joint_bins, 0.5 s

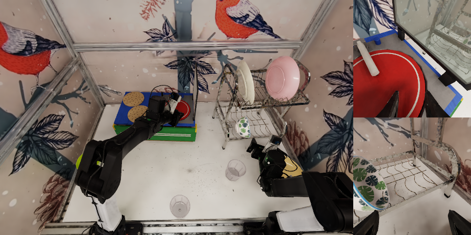R joints -2 86 11 62 18 8, 350 -365 111, 91 -33 -24, -36 -93 -7, 90. L joints -23 107 78 0 19 4, 484 49 195, 64 -60 -48, -65 -76 9, 35. Camera -48 61 797, 64 0 -77, -1 -100 -1

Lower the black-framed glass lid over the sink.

128 128 128 128 128 128 255 106 74 84 159 76 109 97
